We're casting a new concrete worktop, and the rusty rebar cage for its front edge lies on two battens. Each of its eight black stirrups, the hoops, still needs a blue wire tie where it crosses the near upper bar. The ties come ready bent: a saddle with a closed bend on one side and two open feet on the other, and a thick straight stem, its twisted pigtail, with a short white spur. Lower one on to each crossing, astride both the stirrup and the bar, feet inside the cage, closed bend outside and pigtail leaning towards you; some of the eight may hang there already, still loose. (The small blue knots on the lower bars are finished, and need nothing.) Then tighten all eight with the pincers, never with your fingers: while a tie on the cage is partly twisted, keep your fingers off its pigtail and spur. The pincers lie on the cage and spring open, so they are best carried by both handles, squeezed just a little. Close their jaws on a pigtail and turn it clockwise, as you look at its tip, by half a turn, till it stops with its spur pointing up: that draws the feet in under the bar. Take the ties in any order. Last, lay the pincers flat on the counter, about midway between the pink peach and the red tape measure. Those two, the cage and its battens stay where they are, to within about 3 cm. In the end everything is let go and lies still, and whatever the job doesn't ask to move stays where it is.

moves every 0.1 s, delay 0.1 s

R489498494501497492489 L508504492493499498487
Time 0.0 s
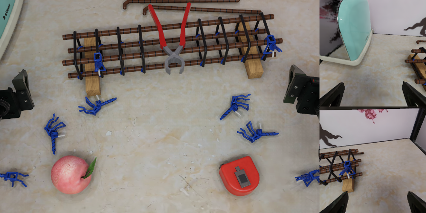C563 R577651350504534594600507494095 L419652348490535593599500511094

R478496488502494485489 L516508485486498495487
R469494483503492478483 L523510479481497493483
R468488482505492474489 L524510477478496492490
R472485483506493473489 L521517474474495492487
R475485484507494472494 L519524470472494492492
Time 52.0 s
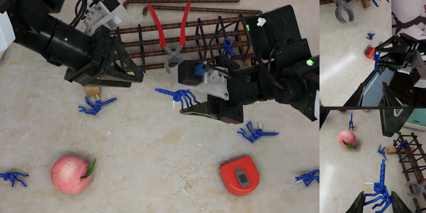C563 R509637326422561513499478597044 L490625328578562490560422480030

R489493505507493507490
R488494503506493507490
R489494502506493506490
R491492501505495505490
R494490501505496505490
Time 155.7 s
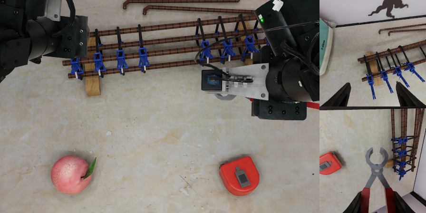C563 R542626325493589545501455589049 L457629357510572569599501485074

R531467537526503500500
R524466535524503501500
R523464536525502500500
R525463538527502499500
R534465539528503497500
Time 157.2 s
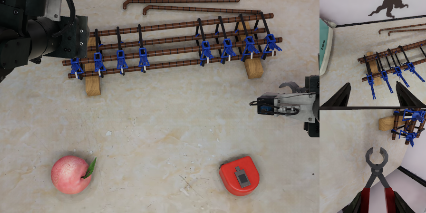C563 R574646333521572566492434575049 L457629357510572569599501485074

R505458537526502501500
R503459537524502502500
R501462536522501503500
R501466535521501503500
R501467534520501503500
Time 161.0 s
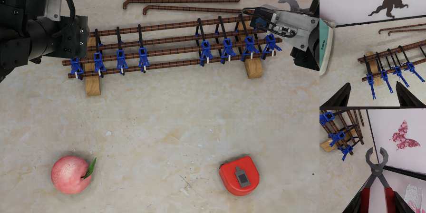C563 R561618354517559579527420554049 L457629357510572569599501485074

R474515499491513514500
R471512502493514514500
R470507505495512514500
R467506507496512515500
R467506507495513515500
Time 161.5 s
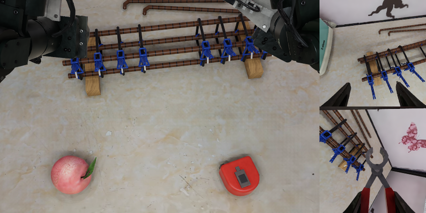C563 R549620358515566573546430554049 L457629357510572569599501485074

R469506507495513514500
R466507507495513514500
R466509505495513515500
R469508505495512513500
R467509505495512514500
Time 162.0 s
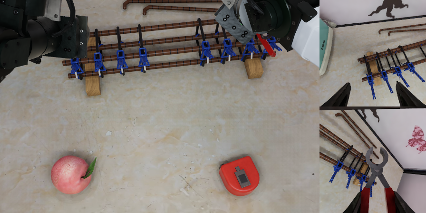C563 R534619365510570570566442548049 L457629357510572569599501485074

R465509506494512514500
R467509505494511513500
R465514504493511515500
R464520503493512517500
R472520500493510513500
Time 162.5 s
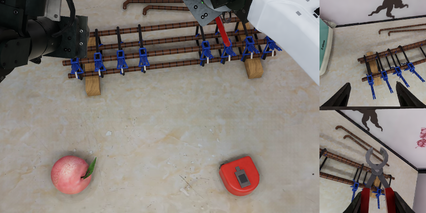C563 R520619371506573568582458538049 L457629357510572569599501485074

R473528500493510514500
R473535499493511516500
R479529499494509513500
R479534500495509515500
R481534501497509515500
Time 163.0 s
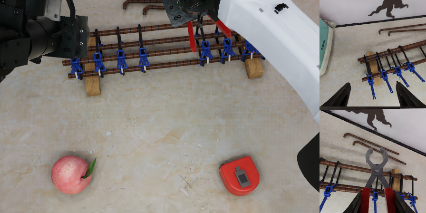C563 R513629373501577563592475529049 L457629357510572569599501485074

R482535501498509515500
R486528499498506511500
R486524500498505510500
R486522500499504509500
R488525499498503508500
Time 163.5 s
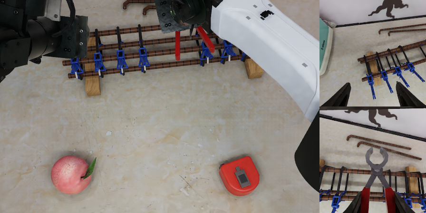C563 R509636375496577564598490519049 L457629357510572569599501485074

R490528497497503506500
R491525497497502505500
R491522498498502504500
R492521497498501503500
R492522497497501503500
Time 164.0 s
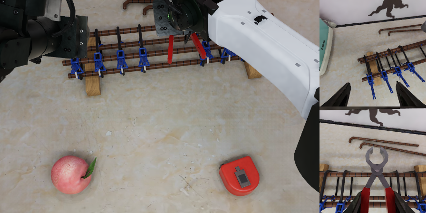C563 R507641375493577564599497515049 L457629357510572569599501485074

R493523496497501503500
R493521496497501502500
R495519495497500501500
R495516495497499500500
R496514494497499499500
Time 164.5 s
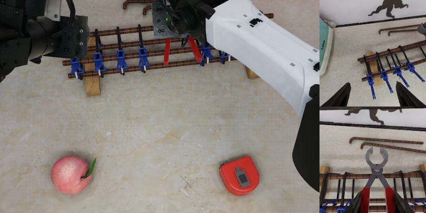C563 R506643376491577564599500513049 L457629357510572569599501485074

R497514494497499499500
R497514494497499498500
R497513494497499498500
R497510495
R498505496
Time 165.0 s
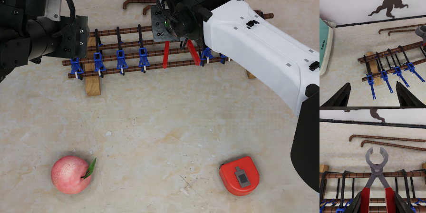C563 R505646375492578562599500513049 L457629357510572569599501485074

R500501498
hold
hold
hold
hold
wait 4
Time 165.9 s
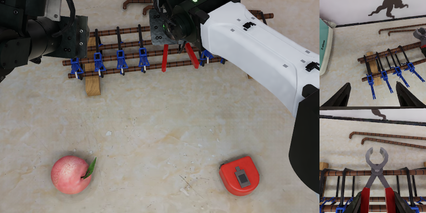C563 R505647374492579561599499514049 L457629357510572569599501485074

hold
R501498501
R501498501
R500498501
R500498501
R500498501
R500498501
R500498501
R499503504
R498507508
R497511511
R496515512
R496513509
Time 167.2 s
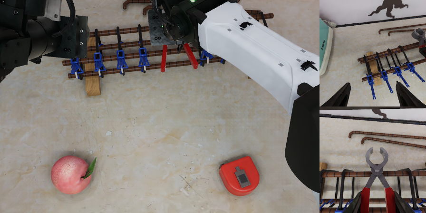C563 R504650375493579560599499514049 L457629357510572569599501485074

R497509507
R497505507503499502500
R498505506503499502500
R499507504
R500507502
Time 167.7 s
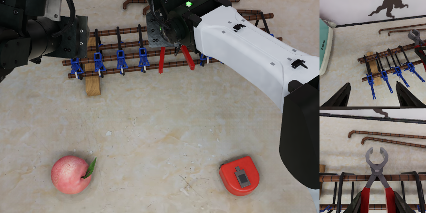C563 R504653377492578561599499514049 L457629357510572569599501485074

R500505502501499500525
R500504502501499500525
R501504502500499500514
R502506500
R503507499
